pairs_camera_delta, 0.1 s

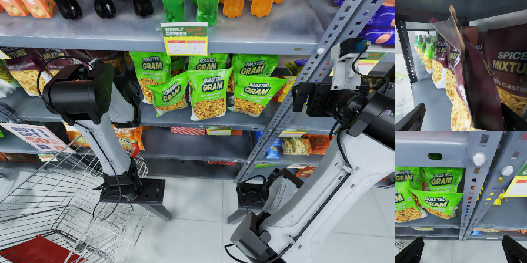R 287 -101 448, 3 -46 89, 100 1 -4, 95. L -374 -197 668, -82 -53 22, 56 -70 43, 92. Camera 651, 0 -51 -86

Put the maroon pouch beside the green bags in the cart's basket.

R: position x=+0 y=+0 z=+0 rotation rx=+0.0 ry=-0.1 rz=+0.0 | L: position x=+3 y=-11 z=+3 rotation rx=+0.0 ry=+0.1 rz=+0.1 grip=+1
